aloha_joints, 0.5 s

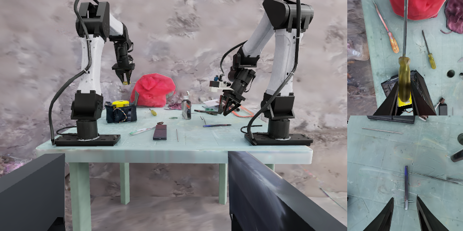R joints 12 85 46 -52 -32 -88, 200 -177 63, -11 52 -84, 98 18 -2, 41. L joints -5 108 100 -63 0 0, 432 273 174, 34 -3 -94, -9 -100 -1, 22. Camera -657 30 236, 98 0 -21, 0 -100 0
[-0.088, 1.877, 1.750, -1.098, 0.005, 0.005, 0.24, 0.203, 1.480, 0.809, -0.911, -0.559, -1.544, 0.45]

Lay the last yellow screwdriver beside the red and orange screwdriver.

[0.113, 2.174, 1.764, -0.800, 0.018, 0.027, 0.01, 0.203, 1.480, 0.809, -0.911, -0.559, -1.544, 0.44]
